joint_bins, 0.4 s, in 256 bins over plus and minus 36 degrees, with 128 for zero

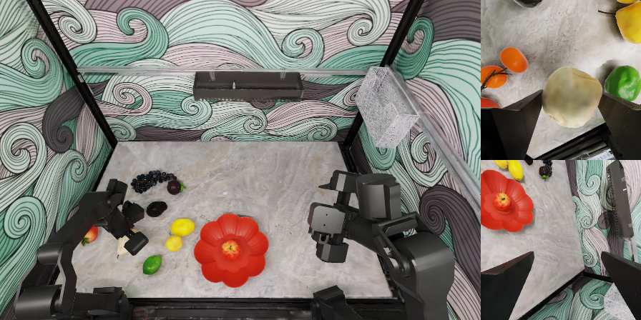R joints 16 51 94 -84 -5 -68, 164 -242 381, 70 29 -65, 71 -19 68, 86. L joints 3 79 52 -63 0 40, 215 317 78, 0 0 -100, -60 -80 0, 61. Camera -128 -56 894, 65 0 -76, -1 -100 0

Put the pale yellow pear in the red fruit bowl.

128 128 128 128 128 128 254 75 172 189 113 130 85 61
